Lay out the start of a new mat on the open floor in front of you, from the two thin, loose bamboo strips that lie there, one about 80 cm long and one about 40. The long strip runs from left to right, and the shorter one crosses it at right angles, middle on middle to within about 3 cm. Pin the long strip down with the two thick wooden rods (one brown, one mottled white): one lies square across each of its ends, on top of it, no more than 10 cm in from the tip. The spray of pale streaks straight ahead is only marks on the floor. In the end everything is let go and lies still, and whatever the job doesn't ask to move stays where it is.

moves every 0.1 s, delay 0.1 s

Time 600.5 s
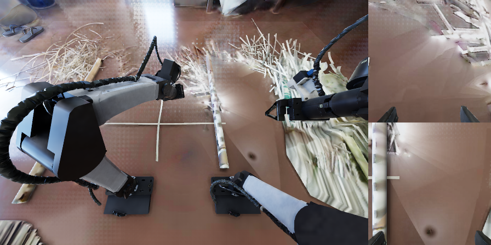C564 R588582299500592538600500500092 L489612348517581556597477503067

L457487490500504505500
L463487492500503504500
L464486492500504504500
L464487491500505505500
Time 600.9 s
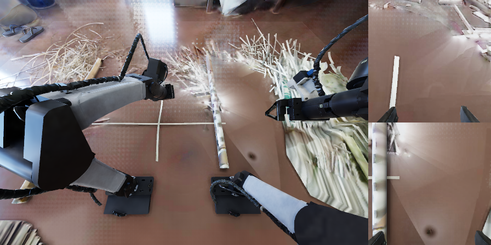C564 R588582299500592538600500500092 L476611347514582555598481504067

L457489489500504505500
L464489490500504505500
L465488490500504505500
L465489490500505505500
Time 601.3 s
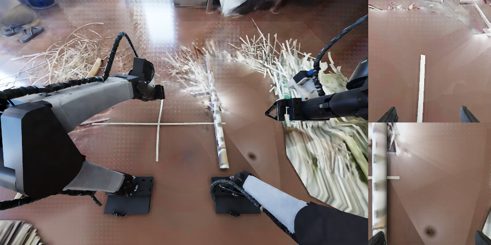C564 R588582299500592538600500500092 L464611346510584554599485504067

L458489489499504505500
L464489490500504504500
L466489490500504504500
L466490489499505504500
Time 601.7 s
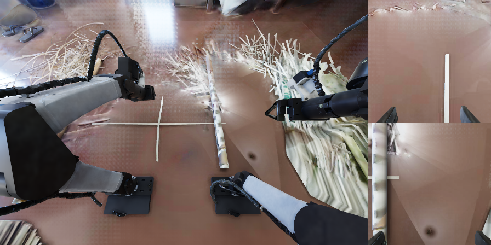C564 R588582299500592538600500500092 L451611345507585552599490504067

L460491489499505505500
L466490490500504504500
L467489490500505504500
L467489490500505504500
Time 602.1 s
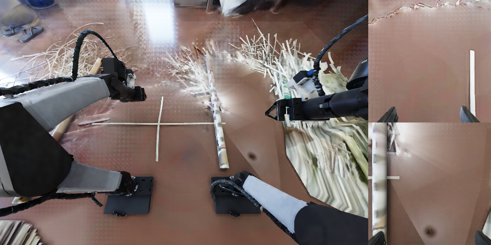C564 R588582299500592538600500500092 L439611343504586550600494504067

L461489489499505505500
L467488491500504504500
L469488493500505504500
L467487495501505504500
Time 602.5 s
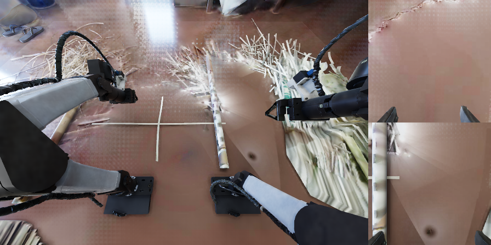C564 R588582299500592538600500500092 L426612340501588548600497503067

L460487496501505505500
L467487498501504505500
L468491498500505504500
L467493497499505504500
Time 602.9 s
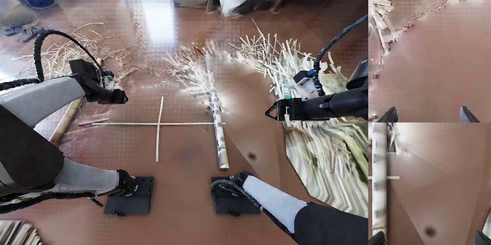C564 R588582299500592538600500500092 L414611339497588548600502503067

L460494496499505504500
L466493496499504504500
L468493497499505504500
L467493498499505504500
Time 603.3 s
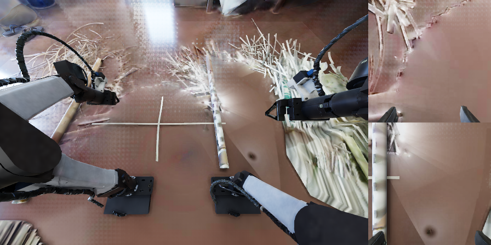C564 R588582299500592538600500500092 L402612338493588546600506503067

L461494497499504504500
L466494496499503504500
L467494496499504504500
L467494497499505504500
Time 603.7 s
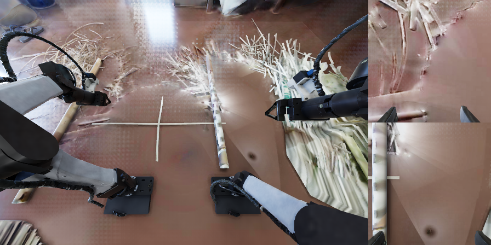C564 R588582299500592538600500500092 L390612337490589545599510502067

L459494497499504504500
L466494496499503503500
L467494496499504503500
L467495497499504503500
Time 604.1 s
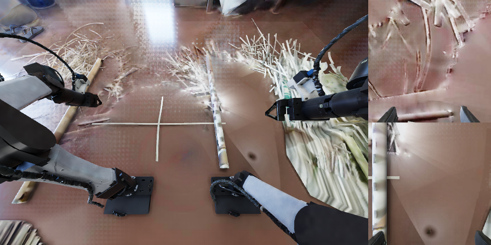C564 R588582299500592538600500500092 L377613336486589543599515502067

L461495497499504504500
L467496496499503503500
L468496495499503502500
L467496496500504502500
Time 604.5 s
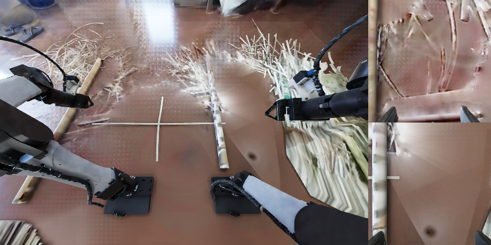C564 R588582299500592538600500500092 L365614335483589542598518501067

L460496496500504502500
L468497495500503501500
L468498495500503500500
L469499496500504499500
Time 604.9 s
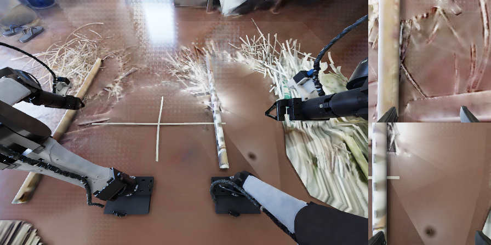C564 R588582299500592538600500500092 L353615334480589541598521501067

L465499498500504499500
L471499496500503499500
L478501495500503498500
L485501496500504498500
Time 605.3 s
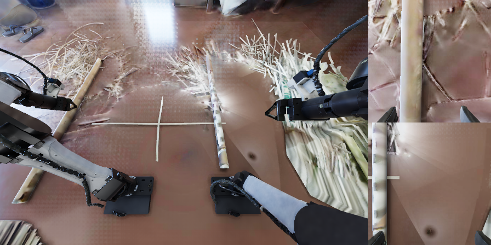C564 R588582299500592538600500500092 L341617333479589541597523501067

L486500498501504498500
L488500498501503498500
L490498497501503498500
L493497498501502498500
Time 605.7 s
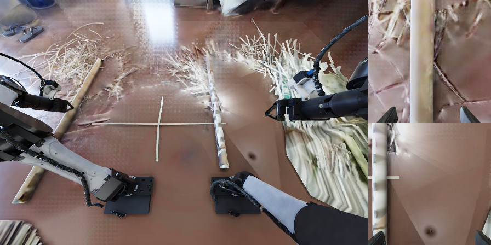C564 R588582299500592538600500500092 L335618333480589541597522500067

L496496499501502498500
L497497499501502498500
L497499499501502498500
L495500498501502498500
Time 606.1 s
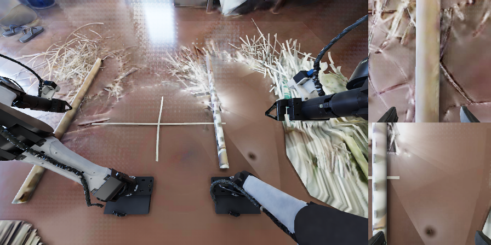C564 R588582299500592538600500500092 L333619333480589541597522500067

L495500498501502498500
L497498498501502498500
L499496498
L501494499501502498500
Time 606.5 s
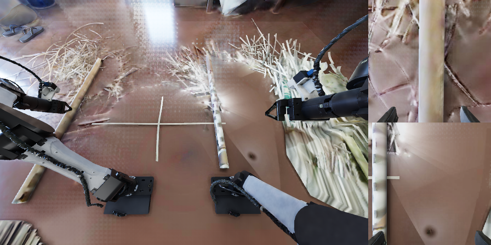C564 R588582299500592538600500500092 L331621333480589541598522500067

L501494499
L502495499
L502496499
L501496499
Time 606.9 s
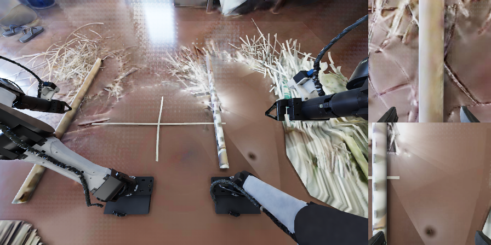C564 R588582299500592538600500500092 L331620333481589541598521499067

L500496500
hold
hold
L501502500
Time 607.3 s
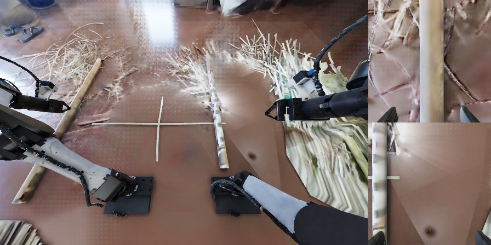C564 R588582299500592538600500500092 L331619332482589542598520498067

hold
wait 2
L498509504
L496517509
L493529515
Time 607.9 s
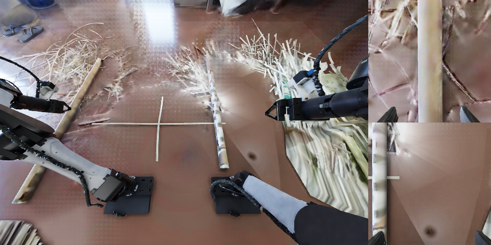C564 R588582299500592538600500500092 L331620332483589542598520498067

L491535521
L490532521
L492525521502500503500
L494514518502499503492
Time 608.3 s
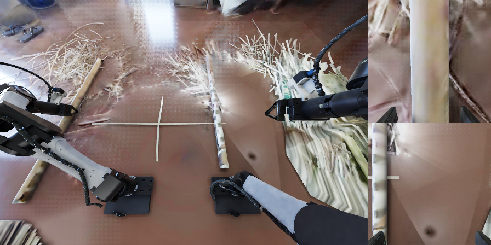C564 R588582299500592538600500500092 L329633335485590540598517497067

L494509515502499503492
L497514511501499502489
L499519507500498501493
L502524504499498500491
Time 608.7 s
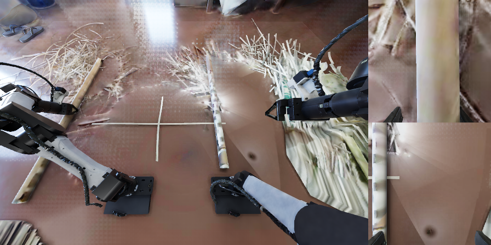C564 R588582299500592538600500500092 L327634339483589543598520497056

L502529503499498500494
L503531501498498500493
L504533499496498499500
L506533496495498498460
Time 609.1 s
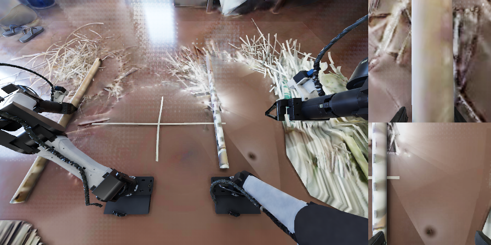C564 R588582299500592538600500500092 L325634341481586547597523498046

L508533494494498497460
L507532493493498497464
L507532493493498497464
L507522492493497497464
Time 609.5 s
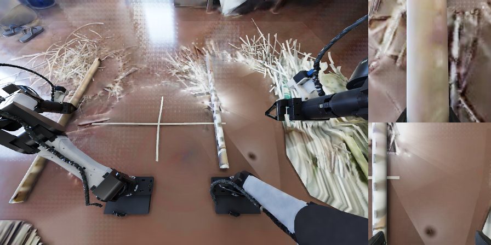C564 R588582299500592538600500500092 L326634342481586548597523498038

L507513492493497497490
L510489486493498497490
L513466480493498497490
L514457477494498497490
L515449476495498499490
L508450483497498502490
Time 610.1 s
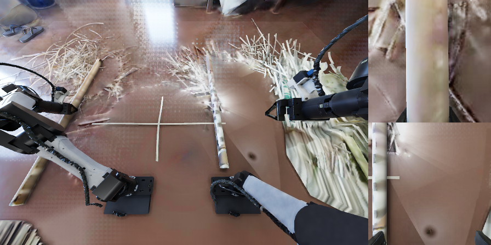C564 R588582299500592538600500500092 L329634339486589543599517497038

L500452490500499506490
L494454496501499508490
L492455498502499509490
L491455499502499509490
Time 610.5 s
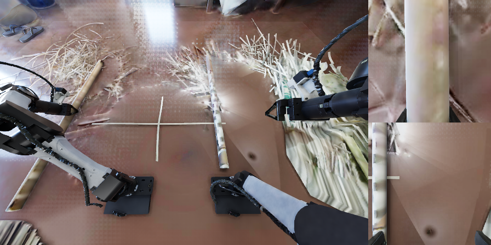C564 R588582299500592538600500500092 L333633335491591540599512497038

L490454500503499510490
L490455500503499510490
L490458502504499509490
L492466505505500507490
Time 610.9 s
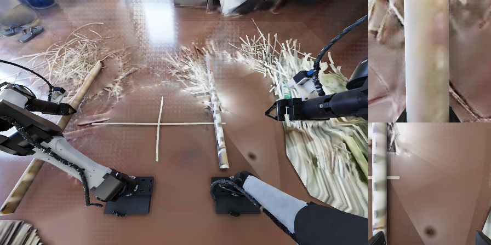C564 R588582299500592538600500500092 L332629333488592537599514497038

L493477508506500505490
L495489508505500503490
L496497507504501502490
L497499506503501501490
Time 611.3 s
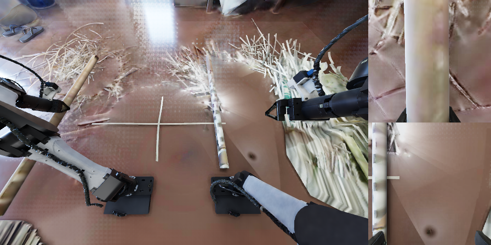C564 R588582299500592538600500500092 L331622334483590539598519498038

L499500505
L500501504
L500501503
L501502502
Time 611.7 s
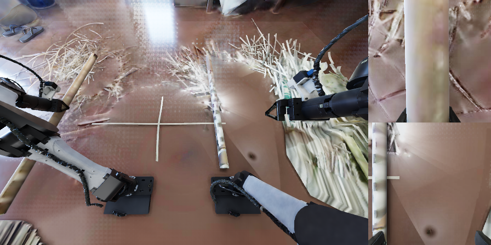C564 R588582299500592538600500500092 L330621335482589541598521498038

L501502501
L501503500
L501503499
L501503499
